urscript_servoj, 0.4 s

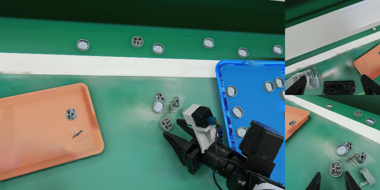R joints -3 77 16 5 -48 -45, 244 -197 35, 42 72 -55, 85 -52 -3, 43. L joints 22 62 90 -92 11 20, 189 353 302, 47 -1 -88, 0 -100 1, 94. Camera 0 1 705, 40 -15 -90, 25 -93 26
servoj([-0.0534, 1.3362, 0.2739, 0.0955, -0.8314, -0.7866]) # right
rq_move(140) # right
servoj([0.3854, 1.0871, 1.5729, -1.6036, 0.1874, 0.3424]) # left
rq_move(0) # left

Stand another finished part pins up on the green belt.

servoj([-0.0041, 1.4434, 0.2470, 0.2969, -0.7739, -0.7211]) # right
rq_move(142) # right
